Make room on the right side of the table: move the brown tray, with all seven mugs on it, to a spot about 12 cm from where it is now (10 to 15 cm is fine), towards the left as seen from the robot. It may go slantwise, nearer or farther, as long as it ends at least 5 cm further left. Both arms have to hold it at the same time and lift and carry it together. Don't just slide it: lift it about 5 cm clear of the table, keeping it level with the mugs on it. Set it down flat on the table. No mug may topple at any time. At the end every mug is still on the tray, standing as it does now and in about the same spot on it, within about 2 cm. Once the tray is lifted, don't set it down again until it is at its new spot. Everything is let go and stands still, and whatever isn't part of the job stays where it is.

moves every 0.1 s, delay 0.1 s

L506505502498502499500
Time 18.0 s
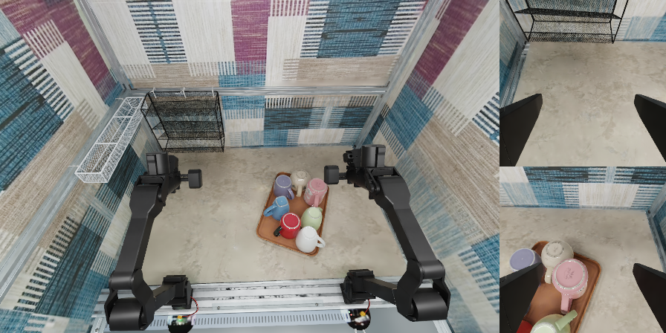C551 R582654373492565576600503508086 L435654368497564577600500505087

L521517508493506496500
L543536513486512493500
L563553512479517491500
L579564504474521490500
L587571492469522491500
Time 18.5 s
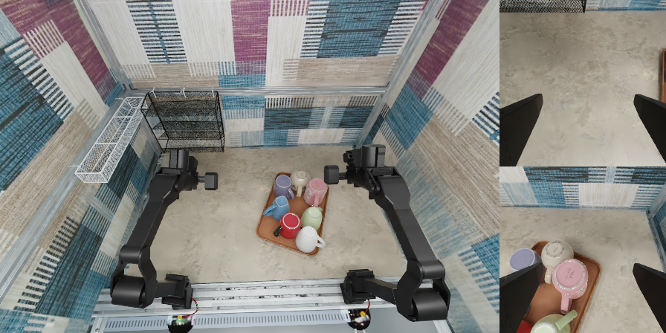C551 R582654373492565576600503508086 L458674371519581555598487485086

L589575477466521493500
L584572464467519495500
L573565455469516498500
L558554454473514500500
L541541461479510502500
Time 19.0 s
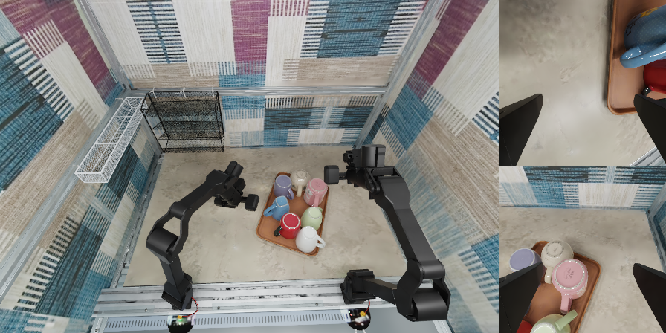C551 R582654373492565576600503508086 L496707351533594496589467469086

L523524475487505501500
L510509490495502500500
L502501499
hold
hold
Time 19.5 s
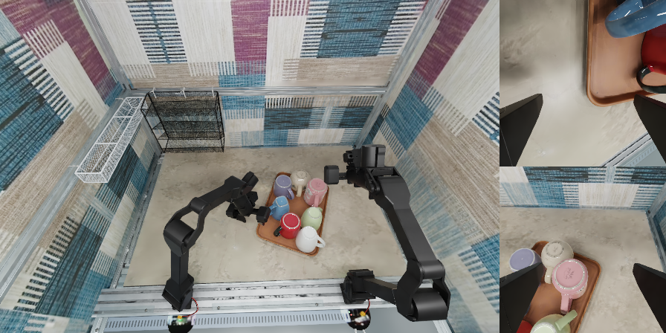C551 R582654374492565576600503508086 L501713345532593484588464469086

hold
R500502502499500500500
R502507506495501502500
R504515513490502504500
R506523517486504506500
R508532521482505508500
R511538523479506510500
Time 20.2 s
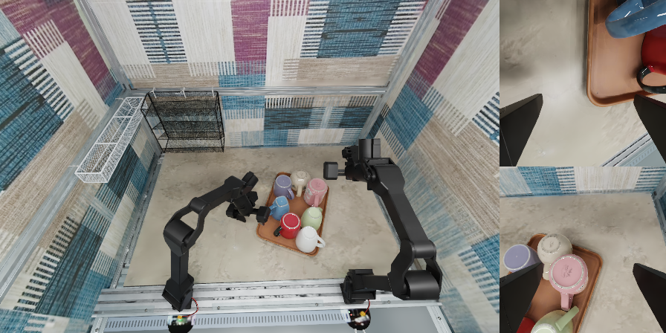C551 R584663380491577563599511501086 L501713345532593484588464469086

R513543524478507512500
R515548522477508513500
R516551519476510514500
R517551515476511514500
R517550512477511514500
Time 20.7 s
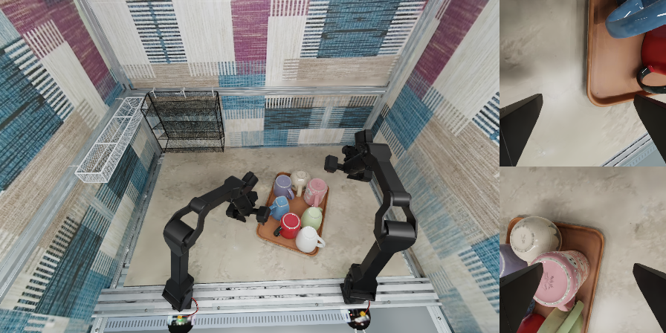C551 R592688390479593529593528477086 L501713345532593484588464469086

R516548508479511514500
R514542505482510513500
R511535502485509510500
R508526500489507508500
R504516500493504505500
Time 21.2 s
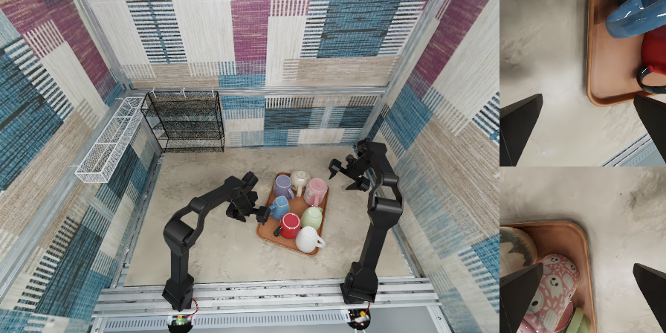C551 R598708391464593506581534453086 L501713345532593484588464469086

R502506500497501502500
hold
hold
hold
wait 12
R499502500500500500468 L501501500500500500468
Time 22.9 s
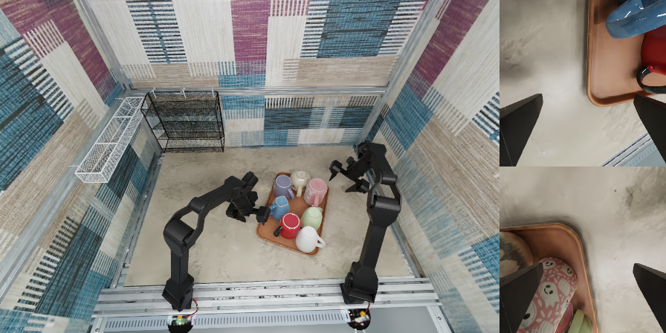C551 R599710391462592504580535451086 L501713345532593484588464469086

R497503501500500500468 L501501500500500500468
R496504501500500500483 L501502499500500500481
R497503500 L501502499
R497503500 L501503498
R498502500 L501502499
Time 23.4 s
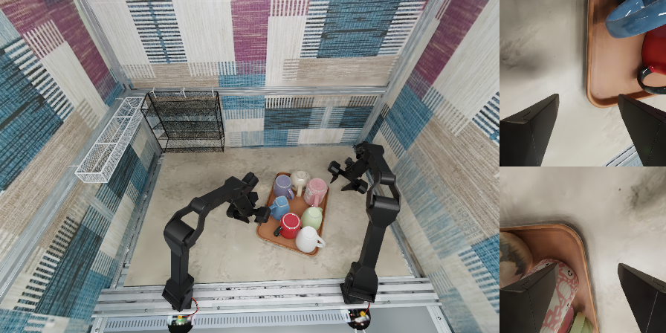C551 R597711391462592504580535451054 L502714345532593484588464469052

R498503501500500500475 L501502499500500500477
R497503501500500500475 L501502499500500500476
R497504500500500500487 L501503499500499501488
R497504500499500500509 L502503498500499501509
R497504500 L502502498
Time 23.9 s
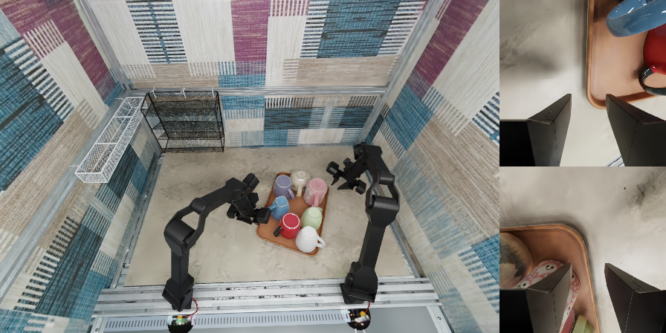C551 R596713392462593504580535452029 L502715344531594484589465469028

R498503501 L501502499
R498503501500500500494 L501502499500500500495
R497504500500500500494 L502503499500500500494
R498505500 L502503499
R497505500 L501503499
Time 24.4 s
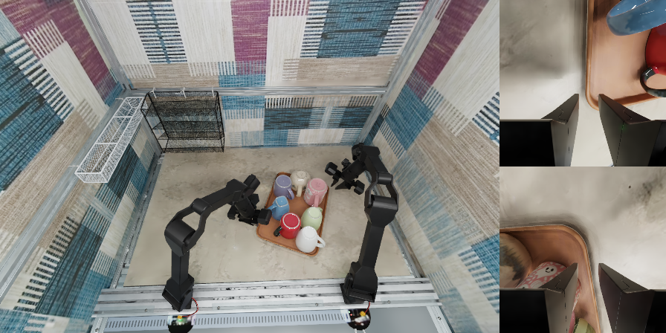C551 R595715392462593503581534452023 L503716344531594484589465469022

R498503501 L501503499
R497504500 L501503499
R499502500 L501502499
R499503500 L501502499
R499504500 L501502499
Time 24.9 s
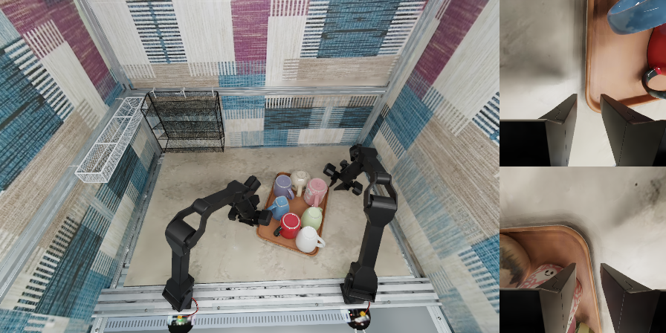C551 R594716392463593504581534452023 L503717343531594484589465469021

R498505500 L501503499
R498505500 L501503500
R498504500 L501504499
R498505499 L501503499
R499503500 L501503499
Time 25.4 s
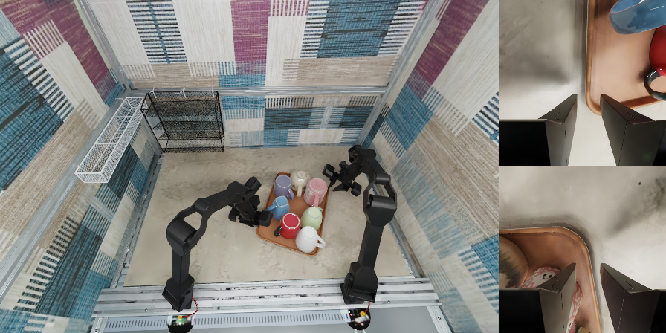C551 R593718392463593504581534452023 L504719343531594484589465469021

R499503500 L501502499
R498504501 L501503499
R498505500 L501503500
R498505500 L502503500
R498505500 L501503499
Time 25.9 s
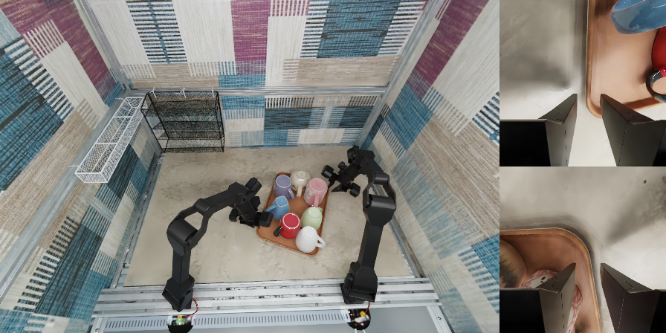C551 R592720392463593504581534452023 L504720343531594484589465469021

R498505500 L501503499
R498504499 L500503499
R499503499 L501503499
R499503500 L501504499
R499503501 L501504499
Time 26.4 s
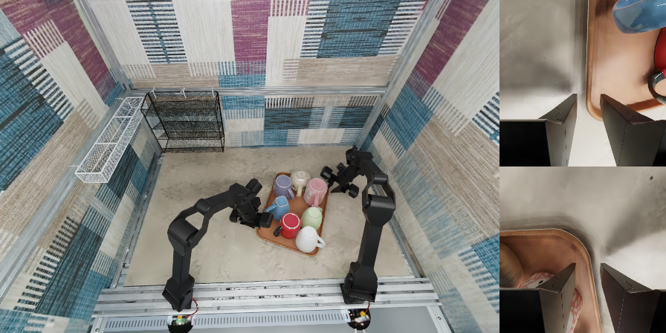C551 R592721392463593504581534452023 L505721343531594484589465469021

R499504500 L501504499
R498504500 L502504499
R499504500 L502504499
R499504500 L501504500
R499504499 L501504499
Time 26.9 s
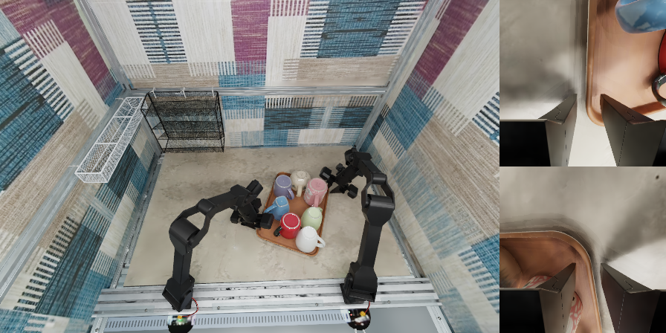C551 R591723392463593504581534452023 L505723342531594484589465469021

R498504499 L502503499
R500500500 L500500500
R500500500
L500500499
hold
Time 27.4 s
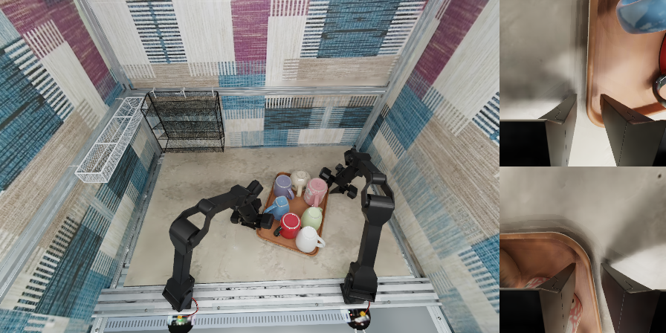C551 R591723392463593504580534451023 L505723342531594485589465470021

hold
R499502500
R499503500
R499503500
R500500500 L500500500
R500500500
hold
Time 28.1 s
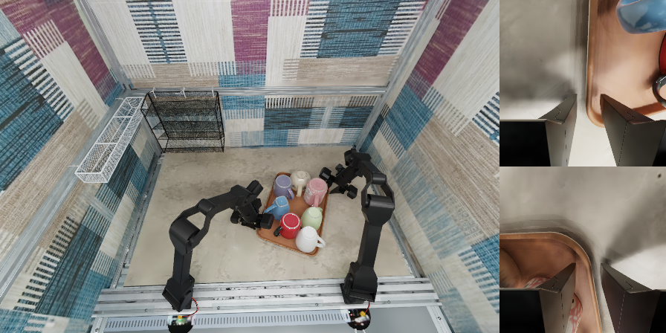C551 R591724392463593504580534451023 L505723342531594485589465470021

hold
R500501500500500500478 L500501500500500500479
R500502500500500500478 L500501500500500500479
R500502500500500500492 L500500500500500500492
R500501499500500500494
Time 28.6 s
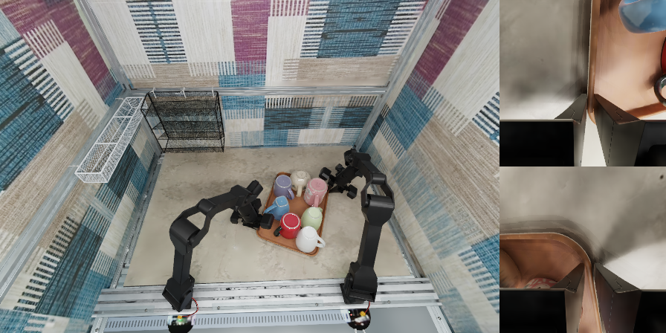C551 R591724393463593504581535452007 L505723342531594485589466470005

R500501500500500500494
R500501500500500500494
hold
R499498499 L500498500
R500494500 L500497500
R500489500 L501492500
R500484501 L501487500
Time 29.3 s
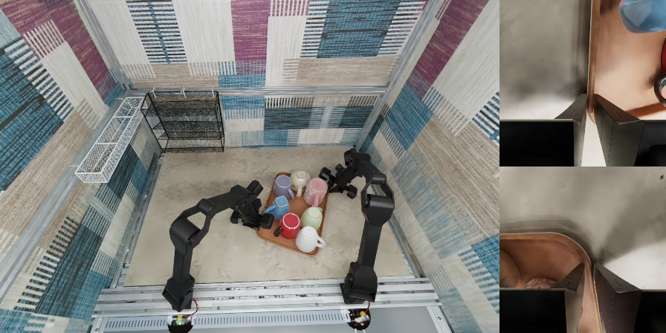C551 R591724392463593503581534452007 L505723342530594484589466470005

R500479501 L501482501
R500474503 L501477502
R500471504 L501476502
R500472503 L501476501
R500476503 L501479501
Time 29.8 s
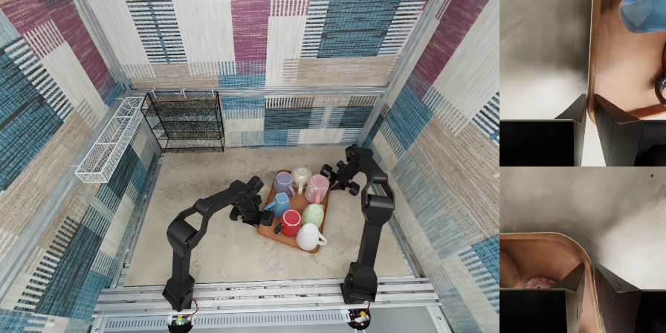C551 R591715392463593501581533451006 L505714342530594484589467470005

R500478503 L501482501
R500485502 L501489501
R499490502 L501494500
R500493502 L501496501
R499493502 L501497501
